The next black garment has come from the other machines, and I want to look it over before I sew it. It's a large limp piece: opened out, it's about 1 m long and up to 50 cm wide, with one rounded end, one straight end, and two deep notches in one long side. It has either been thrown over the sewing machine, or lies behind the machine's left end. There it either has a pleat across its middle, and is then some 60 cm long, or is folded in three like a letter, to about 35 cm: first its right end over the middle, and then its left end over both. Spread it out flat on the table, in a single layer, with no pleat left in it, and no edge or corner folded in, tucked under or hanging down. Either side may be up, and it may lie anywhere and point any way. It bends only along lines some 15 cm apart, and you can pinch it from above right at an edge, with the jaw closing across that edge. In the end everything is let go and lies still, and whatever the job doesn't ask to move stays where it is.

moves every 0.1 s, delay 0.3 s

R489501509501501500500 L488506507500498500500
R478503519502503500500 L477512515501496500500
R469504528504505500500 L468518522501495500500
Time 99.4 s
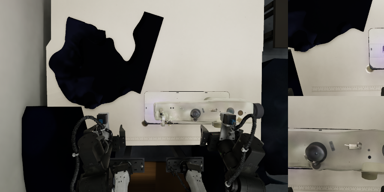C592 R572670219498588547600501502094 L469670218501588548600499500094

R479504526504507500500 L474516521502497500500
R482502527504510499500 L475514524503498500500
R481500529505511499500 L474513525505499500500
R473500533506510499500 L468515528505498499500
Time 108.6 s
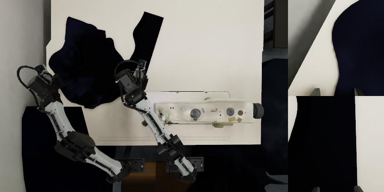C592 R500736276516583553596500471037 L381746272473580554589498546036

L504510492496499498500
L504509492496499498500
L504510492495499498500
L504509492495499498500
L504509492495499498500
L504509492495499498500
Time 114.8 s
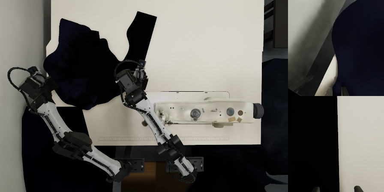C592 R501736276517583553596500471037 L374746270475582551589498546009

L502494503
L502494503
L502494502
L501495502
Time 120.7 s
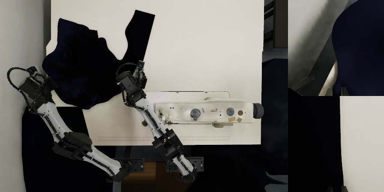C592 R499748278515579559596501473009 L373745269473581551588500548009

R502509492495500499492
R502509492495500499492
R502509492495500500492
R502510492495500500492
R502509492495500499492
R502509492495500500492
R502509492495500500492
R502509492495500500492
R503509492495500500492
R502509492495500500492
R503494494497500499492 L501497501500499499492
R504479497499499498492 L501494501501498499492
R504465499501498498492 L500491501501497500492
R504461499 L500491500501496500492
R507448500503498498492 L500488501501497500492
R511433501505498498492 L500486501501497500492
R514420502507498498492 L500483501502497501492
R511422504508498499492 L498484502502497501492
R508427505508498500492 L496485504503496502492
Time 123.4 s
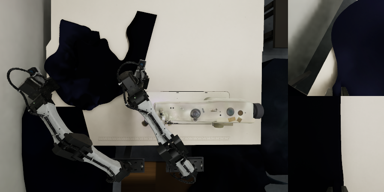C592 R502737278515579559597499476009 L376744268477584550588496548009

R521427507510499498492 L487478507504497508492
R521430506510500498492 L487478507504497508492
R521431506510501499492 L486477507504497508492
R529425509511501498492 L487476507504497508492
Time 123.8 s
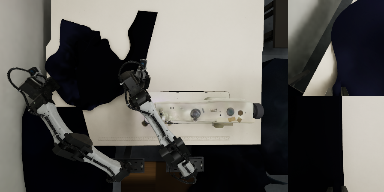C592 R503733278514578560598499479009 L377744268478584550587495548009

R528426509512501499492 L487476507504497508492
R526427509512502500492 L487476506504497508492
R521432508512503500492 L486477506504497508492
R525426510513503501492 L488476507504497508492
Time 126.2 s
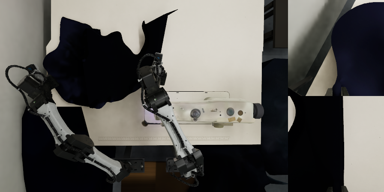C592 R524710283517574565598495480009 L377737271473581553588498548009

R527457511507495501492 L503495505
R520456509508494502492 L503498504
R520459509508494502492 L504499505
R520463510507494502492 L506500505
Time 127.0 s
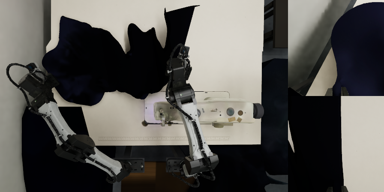C592 R549705289523573564597491476009 L378735273470580552587502549009

R522479516506493502492 L509505506501498497492
R514480514506494502492 L509505506501498497492
R517490515504495502492 L509506506501498497492
R517497517504495501492 L507506505501498497492
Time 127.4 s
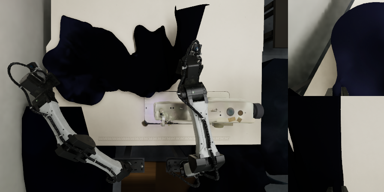C592 R561703291523573564596491475009 L379734274470579553588502548009

R522504520503495501492 L505506504501497497492
R518506518502496501492 L504506503501497498492
R518511519501496501492 L504508503501497498492
R516513520501496500492 L505509504500497498492
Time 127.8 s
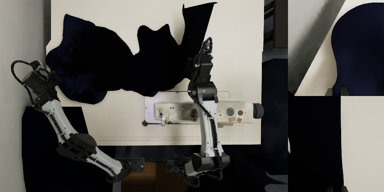C592 R570704292524574563596491475009 L382735276471580553588501547009

R520516521501496500492 L504507505500497498492
R516511519502496500492 L502506504500497498492
R515515519502497501492 L502509504500497498492
R514516520502497501492 L502511503500497498492
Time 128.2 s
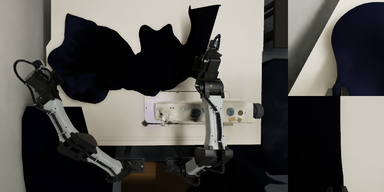C592 R579712294525577559596489474009 L384736277472580553588500547009

R516520522502497500492 L502513503500496498492
R513517520502497500492 L501514503499496498492
R512522518501497501492 L500517502499496498492
R510525518501497501492 L500520501498496498492
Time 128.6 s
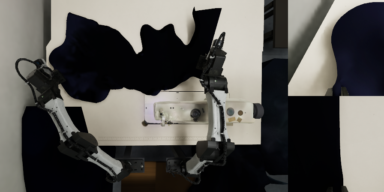C592 R586720296525579555596488473009 L386736278472580553588499547009

R509529519501497501492 L500522501498496498492
R506525517501497501492 L500523501498496498492
R502522515501497502492 L499525500498496497492
R499517515502497502492 L499527499498496497492
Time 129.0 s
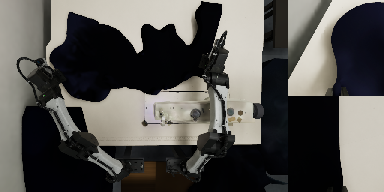C592 R592730297526582551595486473009 L386736279472580553588500547009

R497515515503497502492 L499528498498496496492
R496515514503497502492 L498529498497496496492
R496514513502497503492 L499530498497496496492
R496512513502497503492 L499530498497496496492
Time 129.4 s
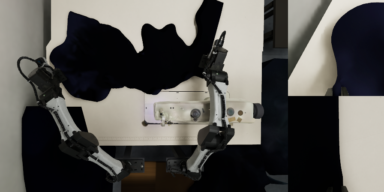C592 R594738298526584548595486473009 L387736279471579554588500547009

R495511512502497503492 L499531498497496496492
R495511510502497502492 L499531498497496496492
R496512509502497502492 L498532498497496496492
R496513509502497502492 L498532498497496496492
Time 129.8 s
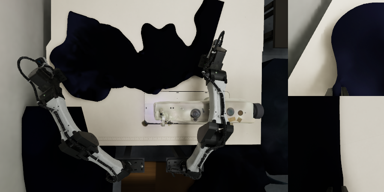C592 R594741299526584547595486474009 L387736279471579554588500547009

R495513509501497503492 L498532498497496496492
R495512508501497503492 L498532497497497497492
R495510508501497503492 L498532497497497497492
R495506508502497502492 L499531497497497497492
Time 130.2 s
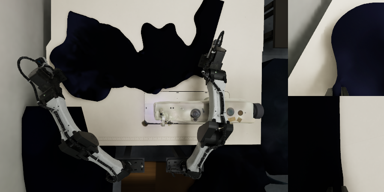C592 R594743299526584547595486474009 L387736279472579554588500547009

R495506508502497502492 L499528497497497497492
R494507507501497502492 L500519496497497497492
R494506506501498502492 L500508497498497498492
R494505504 L500501497
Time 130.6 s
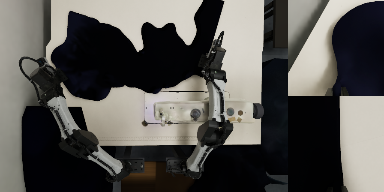C592 R595744299525584548595486473009 L386742280472580553588500548009

R494504501 L500499498
R494504500 L500499498
R495504499 L500499498
R496503498 L500499498
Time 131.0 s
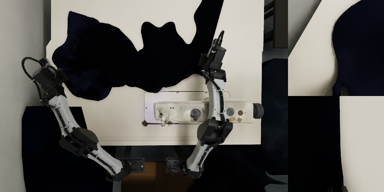C592 R595744301525583549596487474009 L386744279472581552587499549009

R497503498 L500499498
R498503498 L500499498
R498503498 L500499498
R498503498
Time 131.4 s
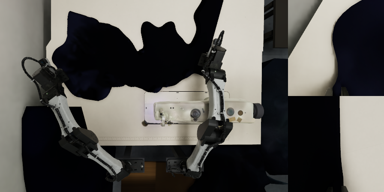C592 R595745301524583550596488474009 L386744279472581551587499549009

R498502497 L500498499
R498503497 L501498500
R498503497 L501498500
R498502497
R498502497
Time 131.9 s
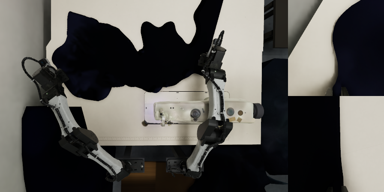C592 R594745301524583550596488474009 L386745279472582550587499550009

R499502498
R498501497498500501515 L501497500501501500515
R498499497498500500515 L501495500501501500515
R499485496500500500533 L503482498501502501532
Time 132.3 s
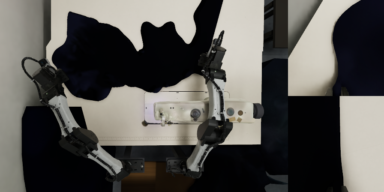C592 R594745301524583550596488474009 L386745279472582550587499550009

R502467498504500498522 L506469497501507502521
R500445493505500497524 L510447494502509504524
R499424487507500497514 L513424491504510506514
R501426491508501496520 L511428494505511507519
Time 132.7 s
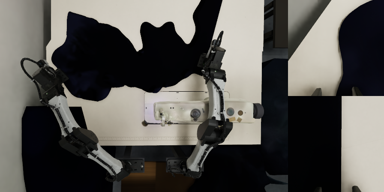C592 R593746300522586547596489476043 L385745277470583548582496558043

R502409495512501495514 L512423492505511507513
R504425500512501494507 L512452493502511506507
R502420495511501494500 L516453489500512504500
R503433498510501495500 L514466490499512504500
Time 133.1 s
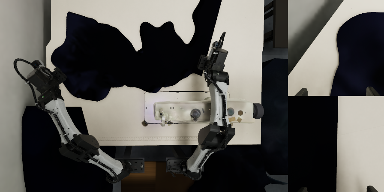C592 R592736295520587546597490477070 L386726276467579552581496558069

R504443499510501495500 L512473492499511504500
R505451504510501495500 L510477497500512505500
R506455506510501494500 L509482498500512505500
R506455506510501494500 L509484499500512504500
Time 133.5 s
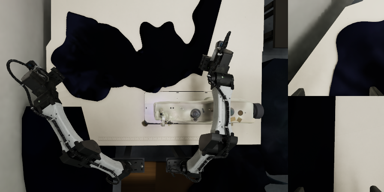C592 R591727292520586547597490477070 L388719274467579552581496558070

R506455507511501494500 L509484499500512505500
R505456508511501495500 L508485500500511505500
R506463507510501495500 L507488501500511504500
R505476507507502496500 L504494503500509503500
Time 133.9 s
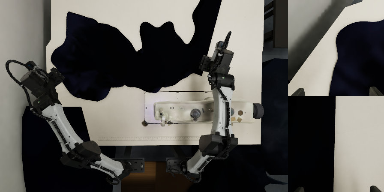C592 R591725292520586547597490477070 L389717273467579552581496558070

R505491506504501497500 L503502502499508502500
R503501504 L502505502499506502500
R502504503 L501505501499503501500
R501504502 L500503501
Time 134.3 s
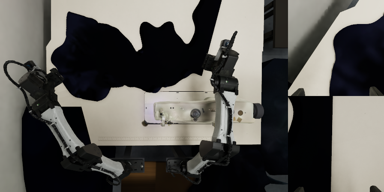C592 R592715293523581554596489476070 L390713273468577555585497552070

R500505501 L498500502
R500506501 L498500502
R500506500 L498499502
R500506500 L498499502
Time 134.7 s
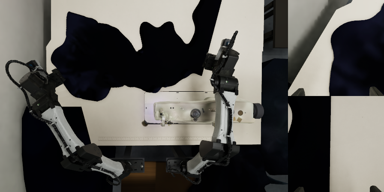C592 R592714294524580555596488475070 L391714273470578555587498550070

R500506500 L498499501
R500506500 L498499501
R500506500 L498499501
R500506500 L499499502
R500506500 L499499502
R500505500 L498499501
R500505500 L498499501
R500505500 L498499501
R500504500
R500502500
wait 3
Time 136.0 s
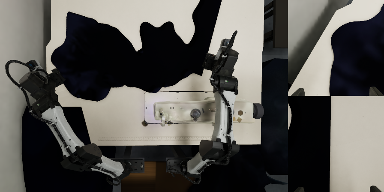C592 R592715294524580554596488475070 L391714273470578555587499550070

hold
hold
hold
hold
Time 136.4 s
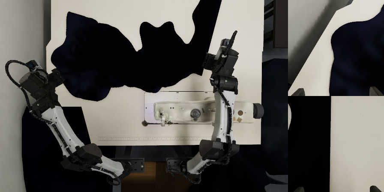C592 R592715294524580554596488475070 L391714273470578555587498550070

done
